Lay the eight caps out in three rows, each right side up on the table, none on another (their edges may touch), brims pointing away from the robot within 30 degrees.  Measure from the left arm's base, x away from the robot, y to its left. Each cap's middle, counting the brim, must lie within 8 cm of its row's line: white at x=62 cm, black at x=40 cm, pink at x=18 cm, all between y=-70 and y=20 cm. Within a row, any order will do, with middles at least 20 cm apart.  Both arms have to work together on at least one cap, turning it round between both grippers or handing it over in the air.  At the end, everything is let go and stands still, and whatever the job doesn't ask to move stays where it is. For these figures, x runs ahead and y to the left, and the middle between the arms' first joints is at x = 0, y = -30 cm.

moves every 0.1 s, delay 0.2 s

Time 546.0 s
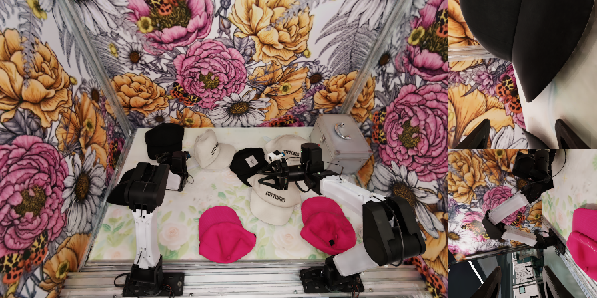C550 R525665356401511495511598484047 L415709409432531567520595477069

L493504510
L490505512
L486506514
L485505517
L486506516
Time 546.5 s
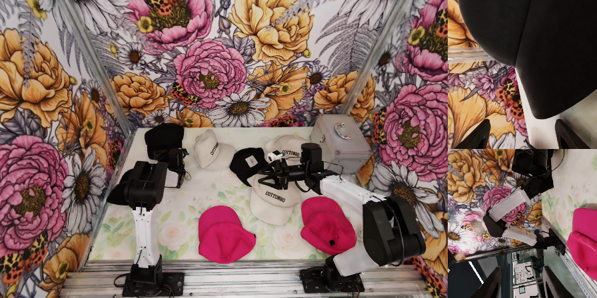C550 R525665356401511495511598484047 L412708414433530568520595478069

L490508512
L493510509497502501500
L494511507496502501500
L494511506496502501500
L496509504497501500500
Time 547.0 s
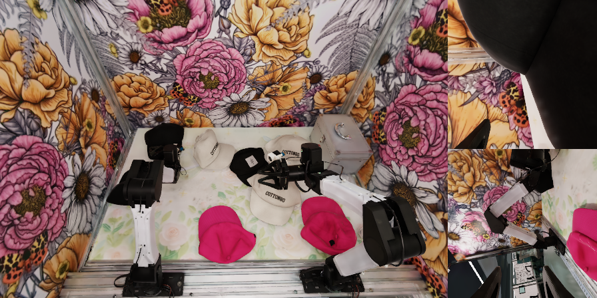C550 R525665356401511495511598484047 L407707420432528568520596480069

L496508504497501500500
L496509505497501500500
L495510506496501500500
L495511505496501500500
L497511502496501500500
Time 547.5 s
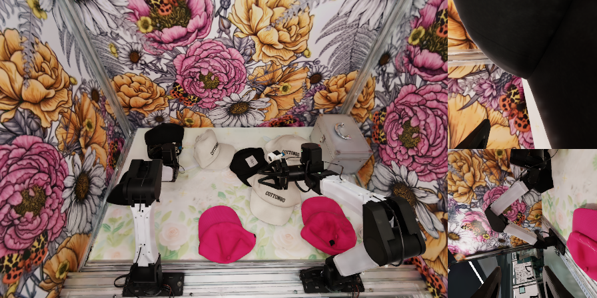C550 R525665356401511495511598484047 L405707422433528569520596480069

L499511500496501501500
L500511499496501501492
L500510499496501500492
L500510499497501500484
L500508499497500500484
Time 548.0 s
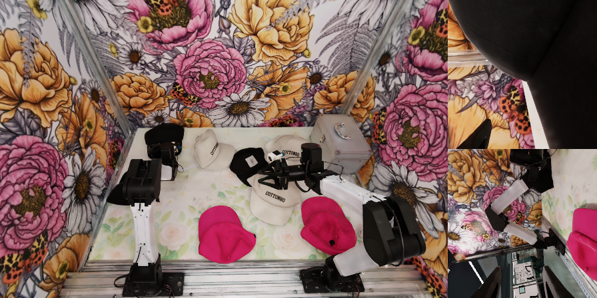C550 R525665356401511495511598484047 L403708423433529569520596479065

L500506500498500500484
L500503500499500500484
L500500500500500500484
L500499500500500500484
L500499500500500500484
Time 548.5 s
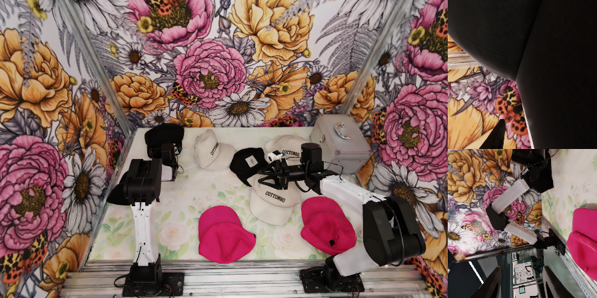C550 R525665356401511495511598484047 L404710423433531568520595477035

L500498500500500500484
L500499500500500500487
L500501499499500501490
L500503498498500501491
L500507496495500501493
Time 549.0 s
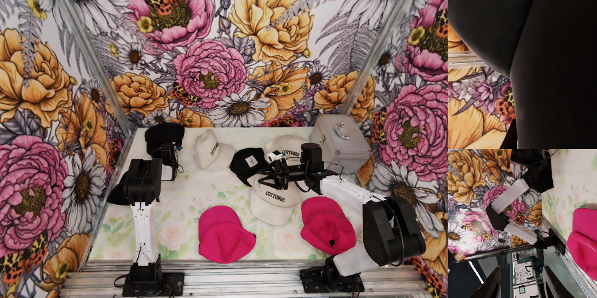C550 R525665356401511495511598484047 L404709424434529569521596480011

L500509495494500502494
L500509495494500502495
L500509495494500501495
L500508495494500501494
L500508495495500501494
L500507496495500501494
L500507496495500501494
L500507496495500501494
L500507496495500501494
L500507496496500501494
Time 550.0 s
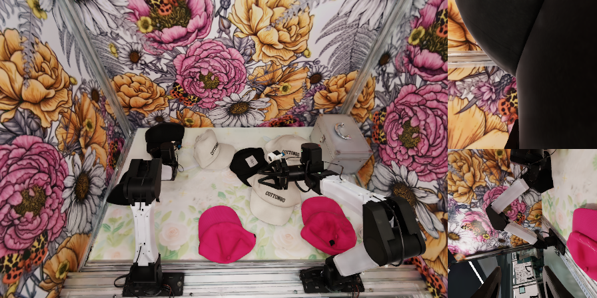C550 R525665356401511495511598484047 L404708424434528570521596482007

L500507496496500501494
L500508496496500501494
L500507497496500501494
L500507497497500501494
L500507497497500501494
L500507497497500501494
L500494497497500501494
L500482497497500501494
L500468497497500501494
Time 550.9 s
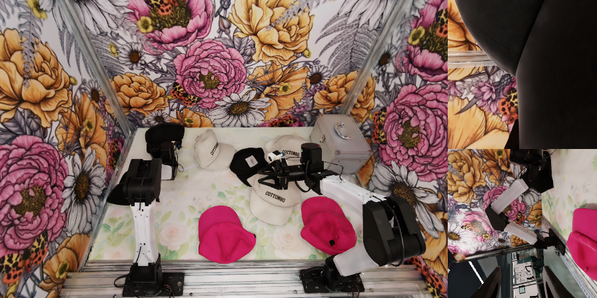C550 R525665356401511495511598484047 L404707424434528569521596481007

L500456499
L500450501
L506444500508504499494
L513437499513508499494
L515441501516509498494
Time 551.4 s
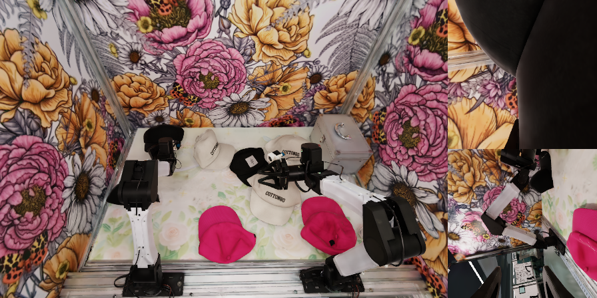C550 R525665356401511495511598484047 L403701420433535565518593468007

L522438500521513496494
L529434501526518495494
L531434503528518494494
L538429504531522493494
L531431514532517493494
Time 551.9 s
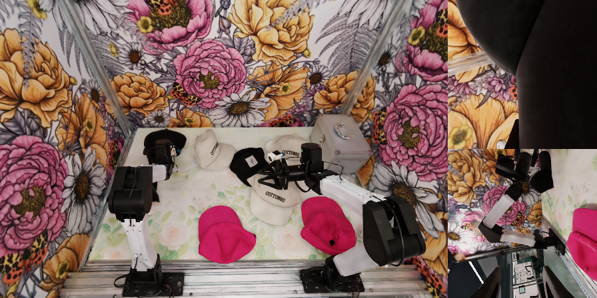C550 R525665356401511495511598484047 L406696410439540568510590457007

L524432519532512492495
L517433526532508492495
L514434526532505491495
L524428516534512490495
L523429515534511490495
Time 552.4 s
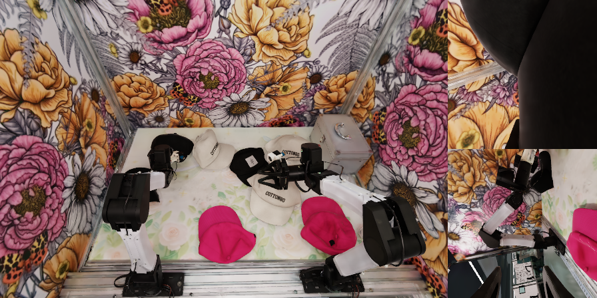C550 R525665356401511495511598484047 L412695407448540575504589455006

L519430515533508490495
L512428522533504491495
L507429523534501490495
L505429522534500490495
L505429522534500490495
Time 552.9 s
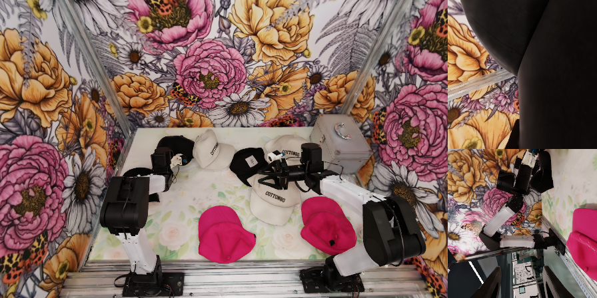C550 R525665356401511495511598484047 L416695405456542580500589454006

L504430521533499490495
L505434518531501491495
R500500501 L516439507530508493495
L527446495528516495495
R501500501501501500500 L525456493524515496495
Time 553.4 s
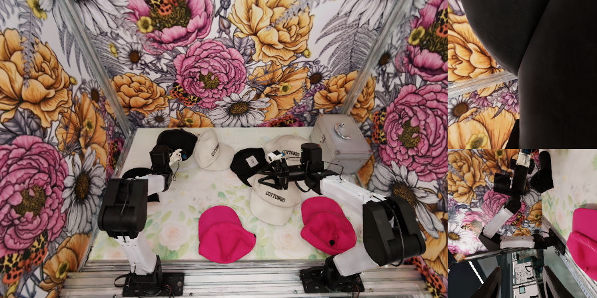C550 R525665356401511495511598484047 L417688407459535584504593463006

R502500502 L532462489522519498495
R503500504502501499500 L536463488522522499495
R503500504 L531466489520519500495
R504499506502501498500 L533463486521521500495
R505498508503502498500 L536459485522523500495
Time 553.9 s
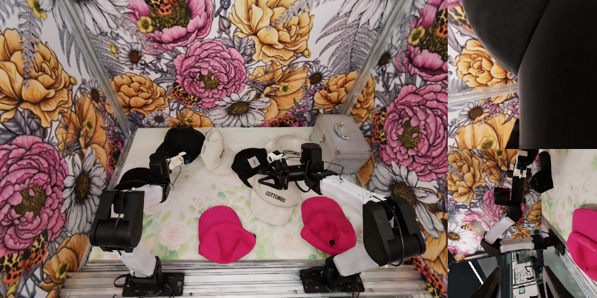C550 R525666356401511496512598485047 L426683400476526594501596473006

R504497508503502499500 L531462486520519500495
R506500508503502498500 L535462484521522500495
R506500509504501498500 L538461481521524500495
R506499509504501498500 L531465483520520499495
R507500510504501498500 L534463481520521500495
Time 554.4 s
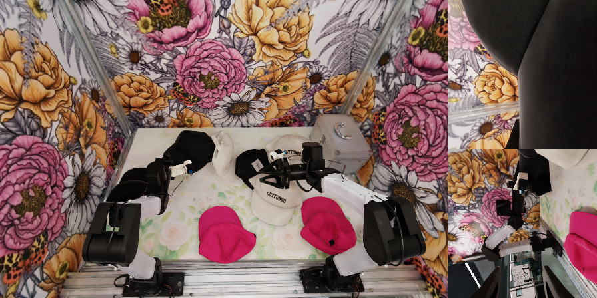C550 R527665357401513497513598487047 L436679394498519598496598481006

R508501509503501497500 L537461479521523500495
R507501508502501498500 L531464481519520500496
R508500508503501497500 L534464477519522500496
R509501507504501497500 L535464475520523500496
R508500507503501497500 L529468478518519500496
